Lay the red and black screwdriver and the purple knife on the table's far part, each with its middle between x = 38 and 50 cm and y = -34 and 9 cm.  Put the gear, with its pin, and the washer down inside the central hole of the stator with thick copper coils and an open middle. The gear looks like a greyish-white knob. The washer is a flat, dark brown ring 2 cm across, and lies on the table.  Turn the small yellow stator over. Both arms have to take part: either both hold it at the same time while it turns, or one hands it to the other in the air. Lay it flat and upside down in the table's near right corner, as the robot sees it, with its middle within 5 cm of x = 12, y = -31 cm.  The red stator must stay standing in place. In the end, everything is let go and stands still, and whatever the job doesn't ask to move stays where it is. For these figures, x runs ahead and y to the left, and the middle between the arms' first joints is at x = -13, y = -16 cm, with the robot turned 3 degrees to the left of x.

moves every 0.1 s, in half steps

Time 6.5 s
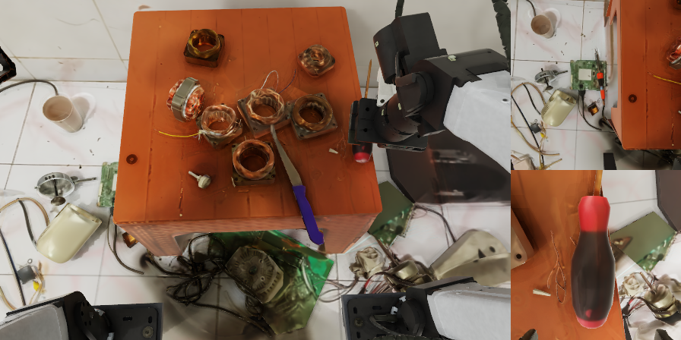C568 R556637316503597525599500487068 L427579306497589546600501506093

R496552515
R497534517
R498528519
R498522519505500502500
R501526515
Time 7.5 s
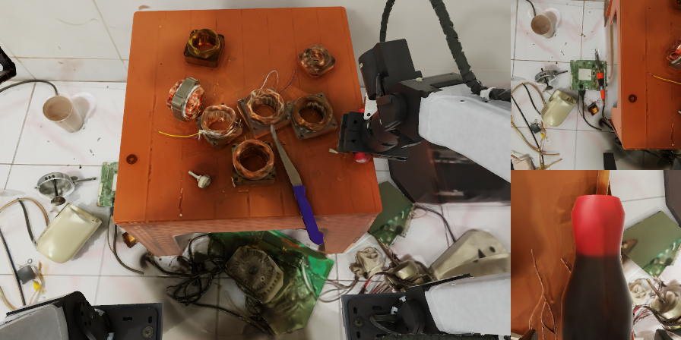C568 R555649318503597525599501486068 L427579306497589546600501506093

R502516508
R501510506503500501492
R503506505503500501492
R503500505503500501484
R503498505502500499484
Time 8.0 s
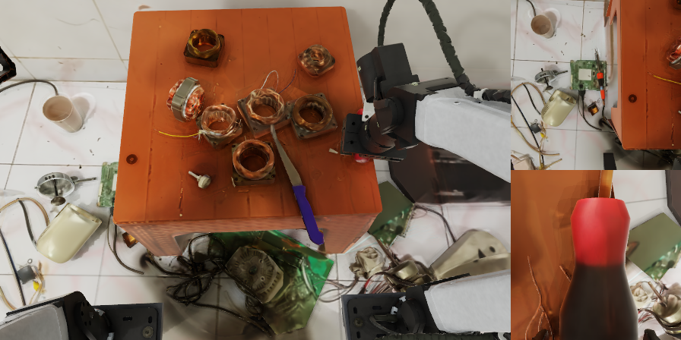C568 R555651319503597526599501486052 L427579306497589546600501506093

R504498503500500500484
R503498501500500500484
R503500501500500500484
R503500501500500500484
R503500501500500500484
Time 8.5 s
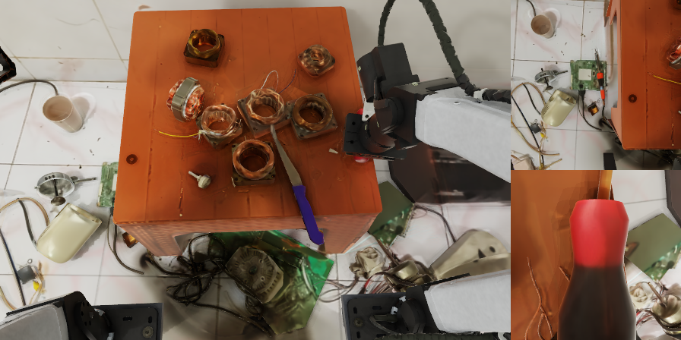C568 R555651319503596526599501486036 L427579306497589546600501506093

R503500501500500500492
R501500502500500500492
R501500502500498500492
hold
hold
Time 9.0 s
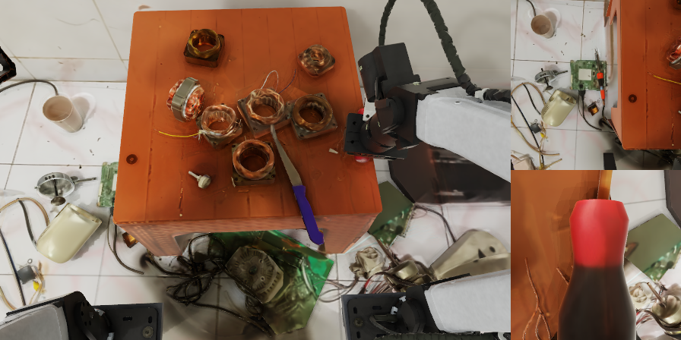C568 R555651319503596526599501486036 L427579306497589546600501506093

hold
R498480501
R498460501
R494432505502510504490
R489406514506518508490
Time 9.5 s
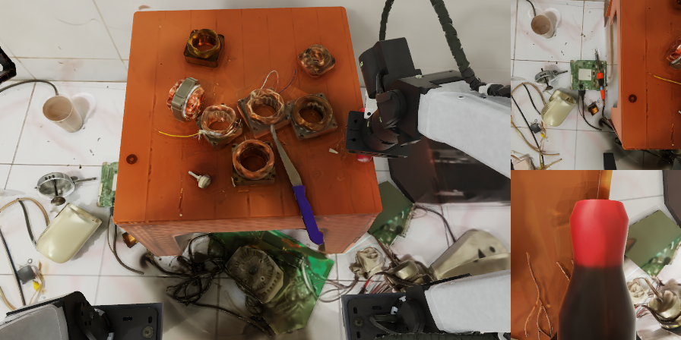C568 R556649319504597524599500486036 L427579306497589546600501506093

R472404534509524513490
R456418547509528513490
R444438553505528515490
R453466535501522511490
R453478535498520510490
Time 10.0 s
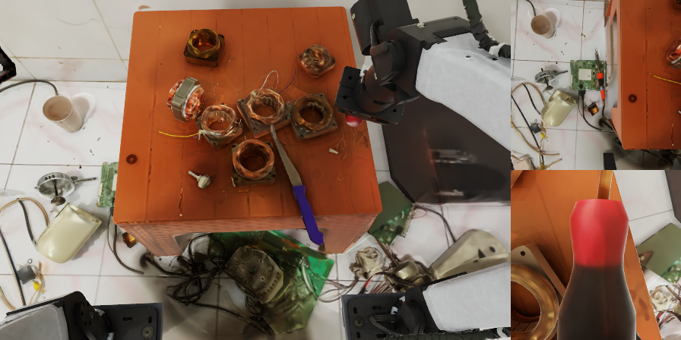C568 R549636329501595530596507473036 L427579306497589546600501506093

R451480540500520509490
R438474560503520510490
R449476550505516509490
R449478550504516507490
R449480550503516505490
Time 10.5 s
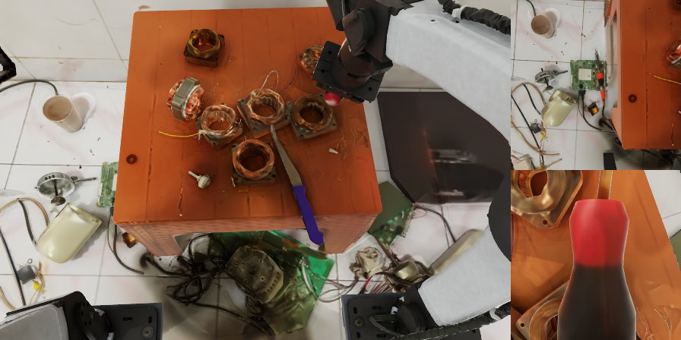C568 R540634340499595530593512464036 L427579306497589546600501506093

R438480563503516505490
R448482548504512504490
R452484547504514503490
R453486548502516504490
R443486565504518504490
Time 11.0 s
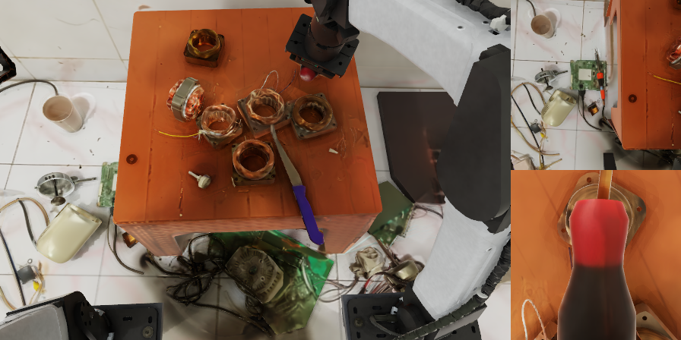C568 R529634352498595531589516458036 L427579306497589546600501506093

R454488546504514503490
R454494541502516504490
R453496544502520504490
R441498561505522506490
R455498543504518504490
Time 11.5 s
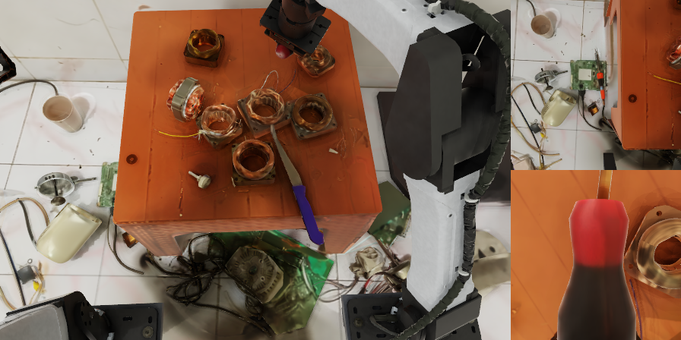C568 R519635364497594534585520451036 L427579306497589546600501506093

R459516534504524507490
R465526529504530507490
R464532536505532511490
R471522526505524506490
R479516517507518505490
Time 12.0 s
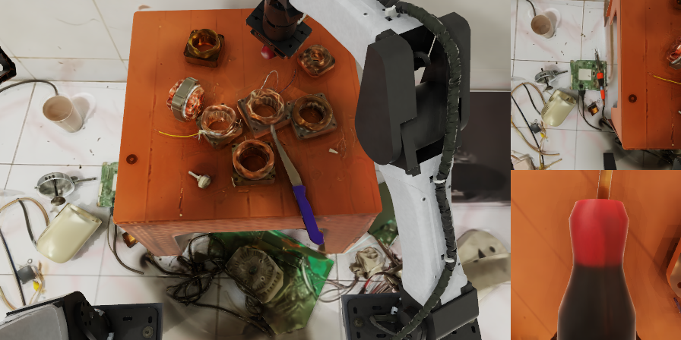C568 R514644368498595532576522439036 L427579306497589546600501506093

R485508514511512504490
R487508513511508504490
R490516507508506503490
R489512505507506501490
R488508508508506503490
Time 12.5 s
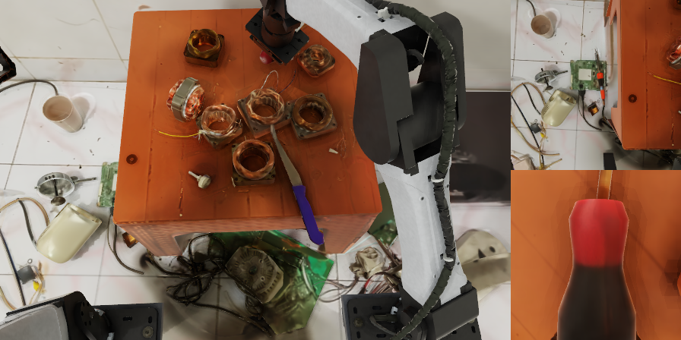C568 R514648369498594534574524437036 L427579306497589546600501506093

R488506508507504501490
R489510505507504501490
R491512505506502499490
R492510502
R491502505
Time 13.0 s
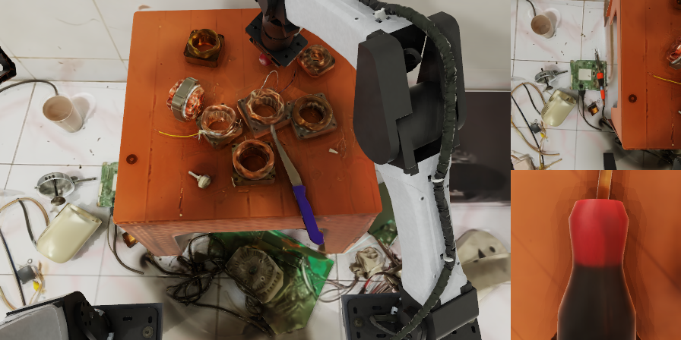C568 R514650370498593535573526437036 L427579306497589546600501506093

R489500501
R491500500504502500533
R491500500502502499533
R491498500502502499522
R496502493
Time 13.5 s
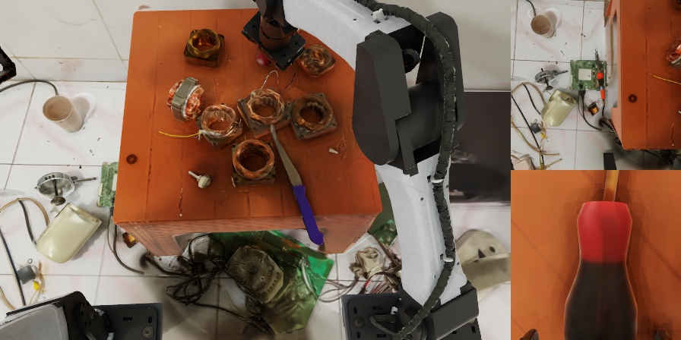C568 R513650371497593538573528437068 L427579306497589546600501506093

R498502492
R499502494
R500502496
R500502496
hold
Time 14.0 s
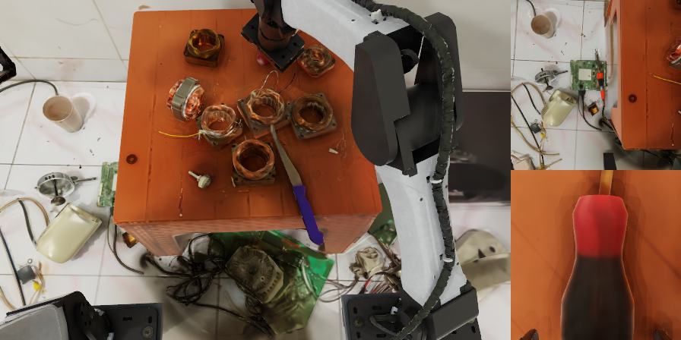C568 R513650370498593537572527436068 L427579306497589546600501506093

hold
hold
hold
hold
R497500504
R502484499 L516508496
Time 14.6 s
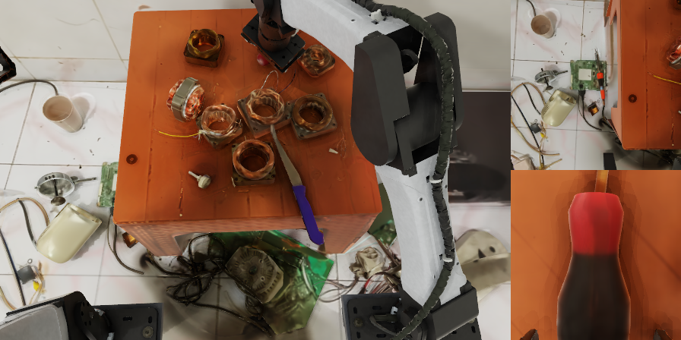C568 R513650370499593536572526436068 L427579306497589546600501506093

R505468497 L530516494500498500500
R508452494 L555526488500494500489
R510436493 L568526484502490499489
R511430495 L563522484504486500493
R512420496506500504500 L557524485504482500490
